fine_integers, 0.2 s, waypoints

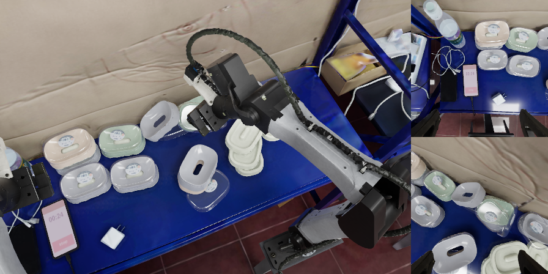R 353 -113 251, 58 26 -77, 43 -90 1, 93. L 281 300 313, 46 1 -89, 1 -100 -1, 93. Camera -41 45 922, 42 -17 -89, -38 -93 0
35284,-11278,25149,-27631,-6273,-9963,9320,28114,29978,31257,-30417,-177,-7420,9320

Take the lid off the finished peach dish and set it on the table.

36847,-8104,24520,-26764,-7137,-10589,9320,28114,29978,31258,-30417,-177,-7421,9320
